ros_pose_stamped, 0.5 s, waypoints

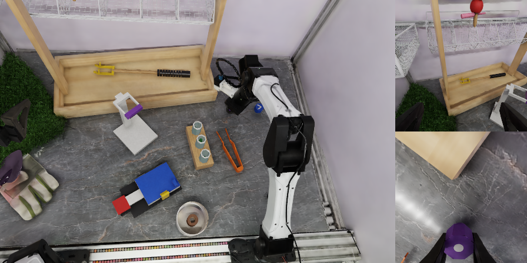R 495 -262 29, 15 14 -98, 71 -70 1, 30. L 326 333 346, 95 -25 -17, -25 -97 -1, 90. Camera 5 -6 865, 42 -13 -90, -6 -99 11
right_pose: {position: {x: 0.4950, y: -0.2620, z: 0.0289}, orientation: {x: -0.918, y: -0.384, z: -0.096, w: 0.035}}
right_gripper: {position: 0.0304}
left_pose: {position: {x: 0.3261, y: 0.3332, z: 0.3461}, orientation: {x: 0.759, y: -0.100, z: 0.638, w: 0.079}}
left_gripper: {position: 0.0898}

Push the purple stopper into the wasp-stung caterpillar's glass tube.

right_pose: {position: {x: 0.4939, y: -0.2585, z: 0.0476}, orientation: {x: -0.916, y: -0.388, z: -0.095, w: 0.036}}
right_gripper: {position: 0.0226}
left_pose: {position: {x: 0.3262, y: 0.3332, z: 0.3459}, orientation: {x: 0.759, y: -0.100, z: 0.638, w: 0.079}}
left_gripper: {position: 0.0903}
